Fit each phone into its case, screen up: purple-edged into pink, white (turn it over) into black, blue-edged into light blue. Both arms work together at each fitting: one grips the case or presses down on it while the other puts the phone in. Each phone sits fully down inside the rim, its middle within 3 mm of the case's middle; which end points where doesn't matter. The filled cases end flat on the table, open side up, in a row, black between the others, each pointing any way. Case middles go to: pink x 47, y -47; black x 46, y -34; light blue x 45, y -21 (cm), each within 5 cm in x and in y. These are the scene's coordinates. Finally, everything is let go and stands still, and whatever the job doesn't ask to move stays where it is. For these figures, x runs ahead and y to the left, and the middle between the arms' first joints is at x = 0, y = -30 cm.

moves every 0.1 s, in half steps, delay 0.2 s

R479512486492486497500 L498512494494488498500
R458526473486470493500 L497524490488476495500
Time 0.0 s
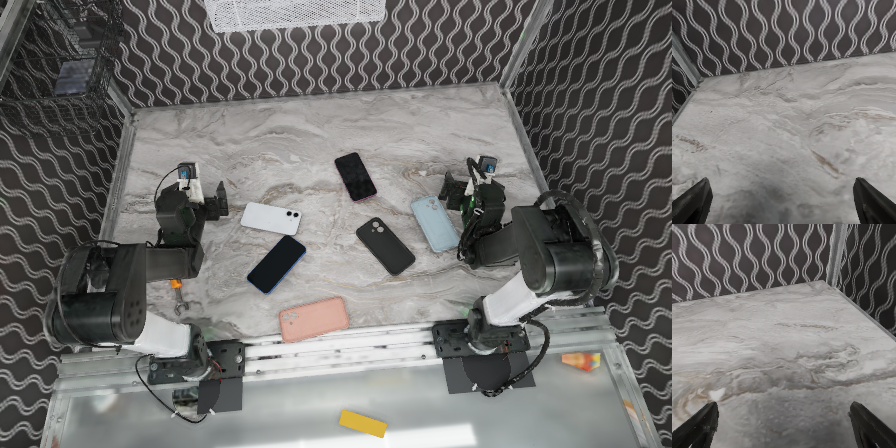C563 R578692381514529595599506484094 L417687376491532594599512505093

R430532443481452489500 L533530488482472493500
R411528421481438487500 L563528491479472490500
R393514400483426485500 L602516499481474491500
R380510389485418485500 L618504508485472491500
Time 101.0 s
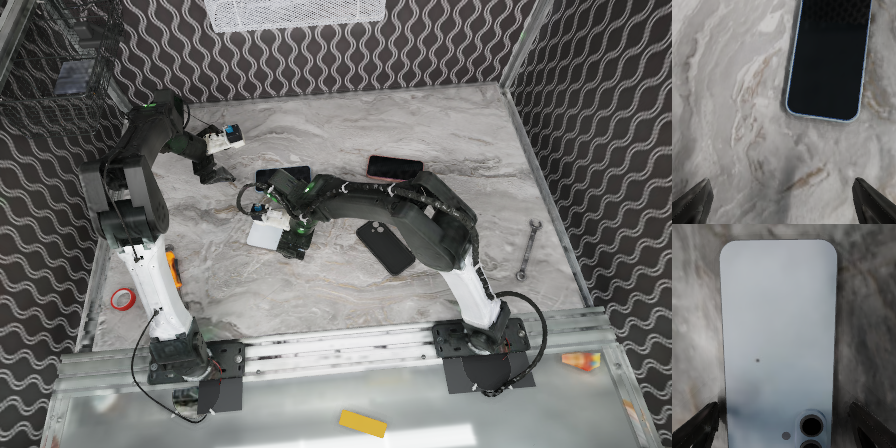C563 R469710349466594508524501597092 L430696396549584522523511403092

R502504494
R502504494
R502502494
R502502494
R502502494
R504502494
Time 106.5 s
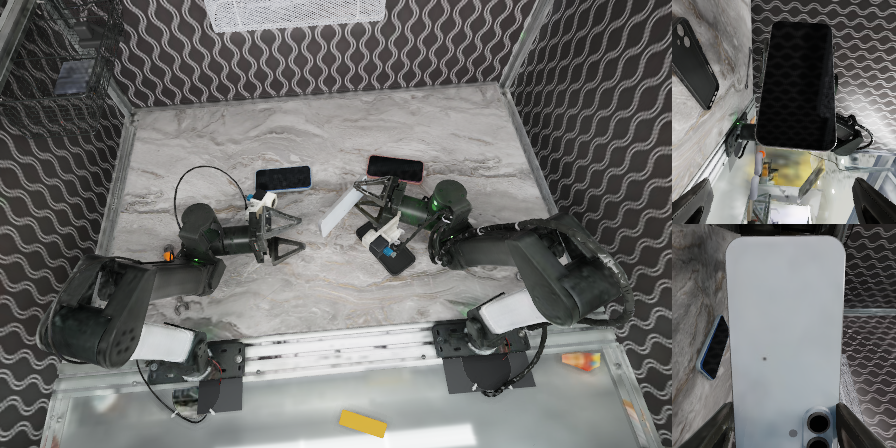C563 R506667354407501536499400501071 L481670332600503509502400509092

R500508502 L502484504512496497500
R500508502 L500488502510498497500
R500508502 L500492500508500499500
R500508500 L500496498
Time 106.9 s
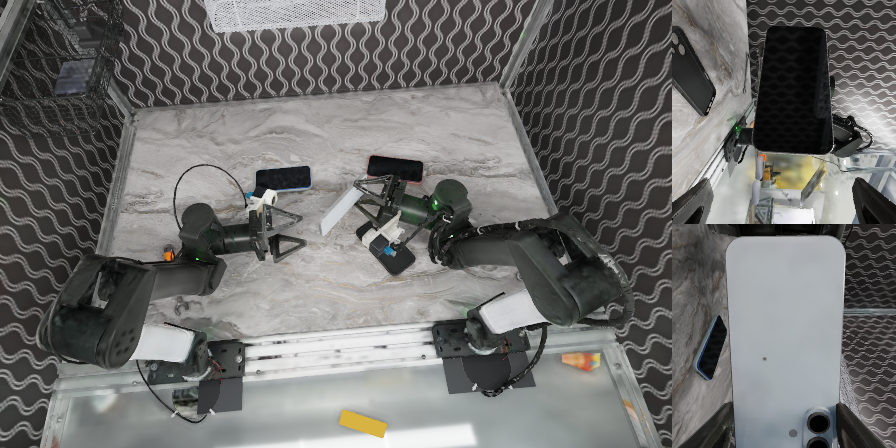C563 R506666354407500536500400501071 L481668333599502511501400505092

R500508500
R500508500
R500506500
R500504500
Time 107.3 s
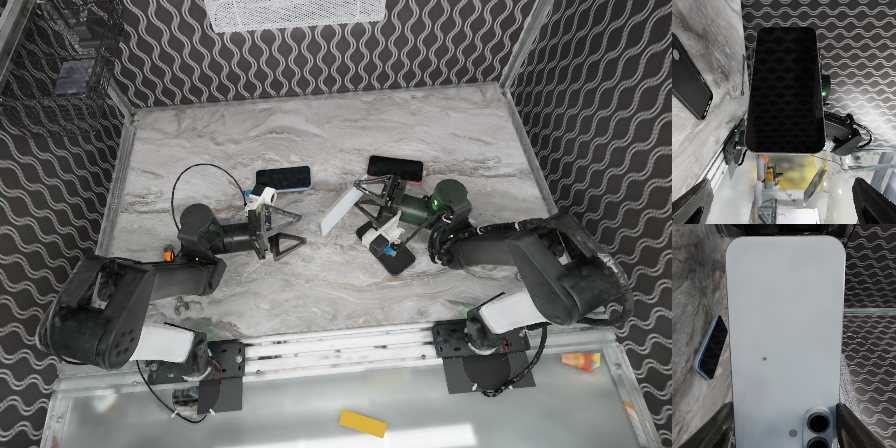C563 R506667354407500536500400501071 L481667333599501511501400502092

hold
hold
L516498503498498498500
L532496506500494494500
L539498509500496494500
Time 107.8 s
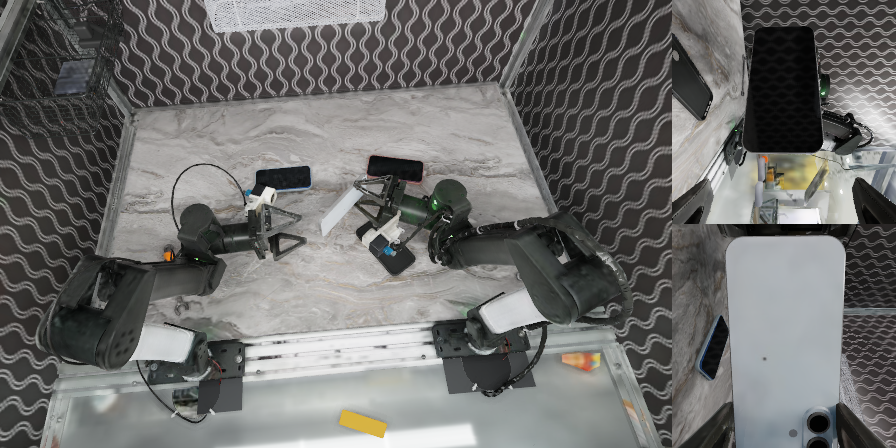C563 R506667354407501536500400502071 L482667333599501511501400501092

L535502519498496496500
L528500526496494498500
L524500526496496498500
L515502519496496498500
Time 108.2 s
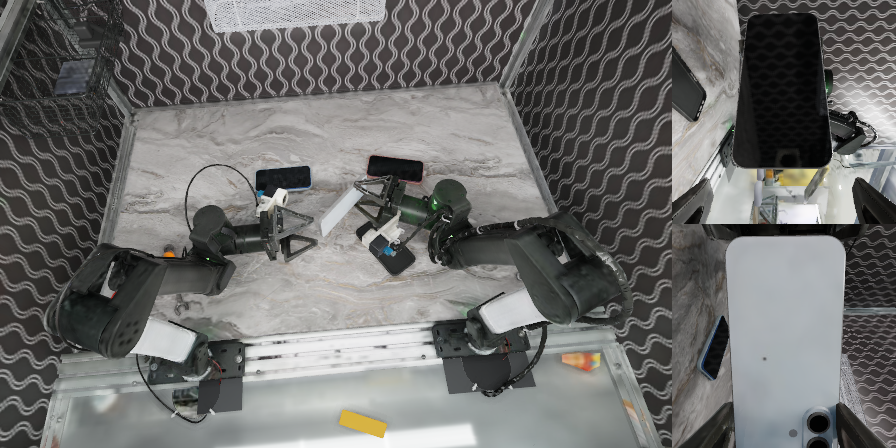C563 R506667354407501536499400502071 L488667332600500509500400501092

L511506519494496500500
L511504517
L513504519
L515508519
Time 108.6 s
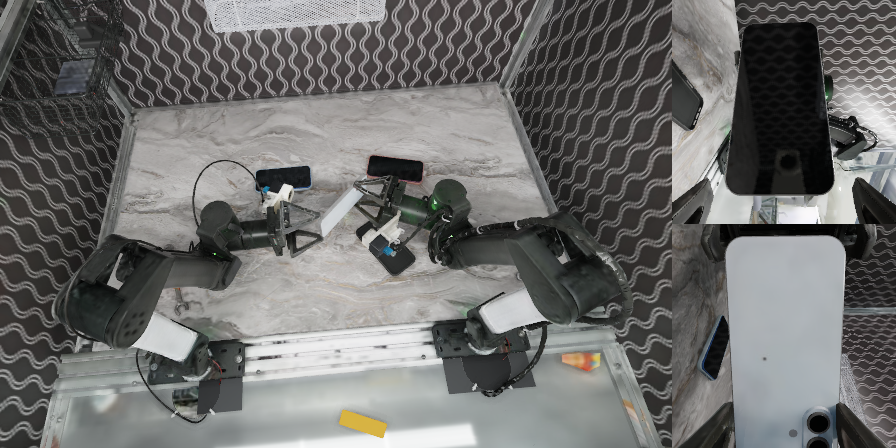C563 R506667354407501536499400502071 L490667335600499509499400501092

L513510521494498500500
L511506517
L505506512496498500495
L501504508496498500495
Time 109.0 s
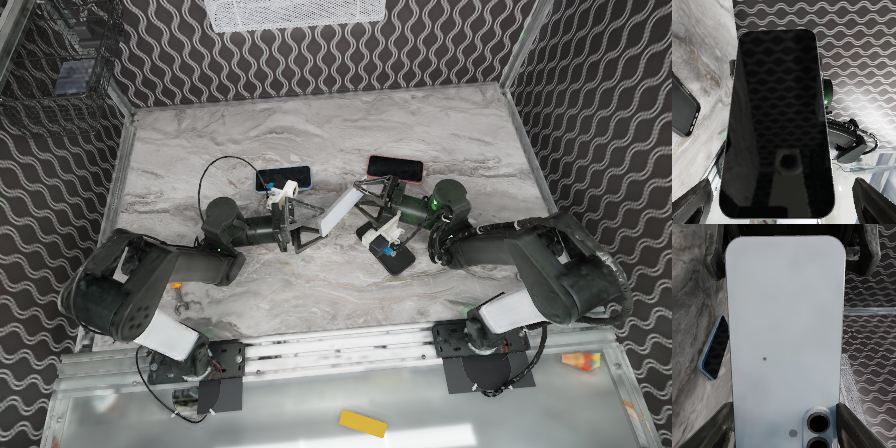C563 R506667354407501536499400502071 L492667337600499509499400501092

L502504506
L502504506
L502504506
L502506506
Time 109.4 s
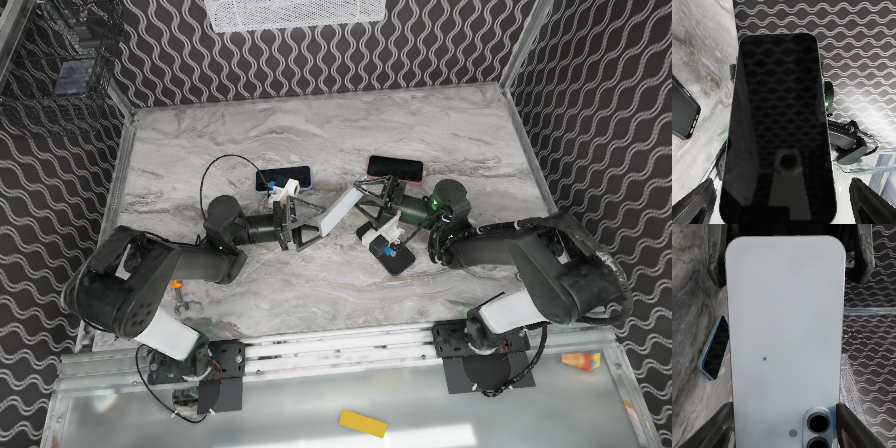C563 R506667354407501536499400502071 L493667337600499509499400501088

L500504504496500500492
L500502502498500498492
L500498500500500498495
hold
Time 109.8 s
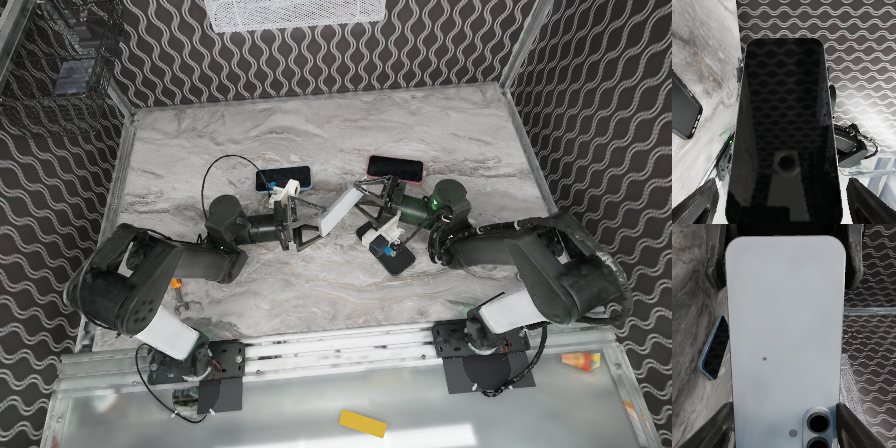C563 R506667354407501536499400502071 L493668338600500510499400503083

hold
hold
L500500500502500500460
L500500500500500500460
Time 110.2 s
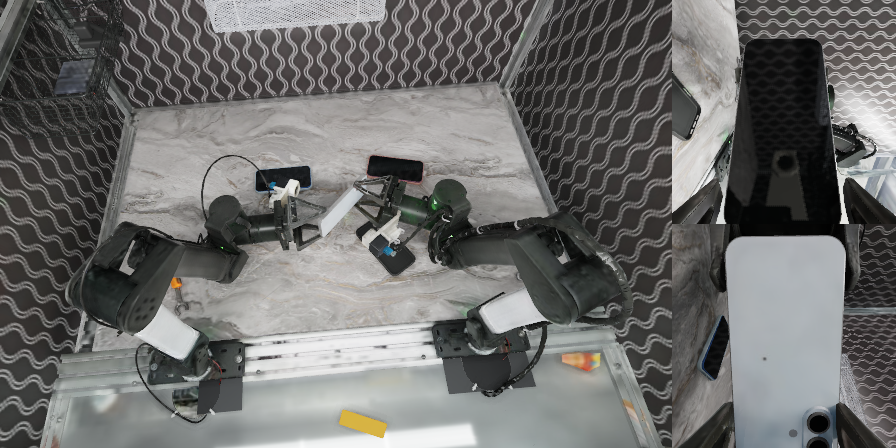C563 R506667354407501536499400502071 L493668338600499510499400503080

L500498500502500500460
L500500500502500500460
L500500500500500500460
hold
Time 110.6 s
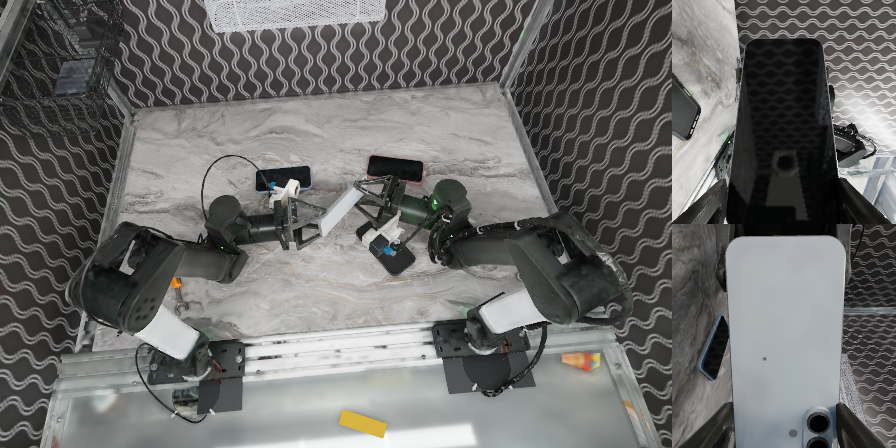C563 R506667354407501536500400502071 L493668338600499510499400503071

hold
L500500498
L500500500
R500500500500500500523
R500500500500502500523
R500500500500500500521
R500506500
